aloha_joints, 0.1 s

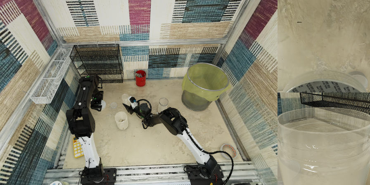R joints 43 150 89 61 -6 -2, 474 154 54, 66 75 -1, 75 -66 2, 54. L joints 3 119 114 -84 0 -89, 404 328 139, 1 0 -100, 100 4 1, 84. Camera -109 59 905, 62 0 -78, -3 -100 -2
[0.051, 2.076, 1.996, -1.465, 0.007, -1.555, 0.90, 0.746, 2.621, 1.552, 1.069, -0.108, -0.035, 0.57]

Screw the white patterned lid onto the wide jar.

[0.051, 2.088, 2.002, -1.466, 0.007, -1.553, 0.47, 0.744, 2.646, 1.555, 1.096, -0.136, -0.016, 0.14]
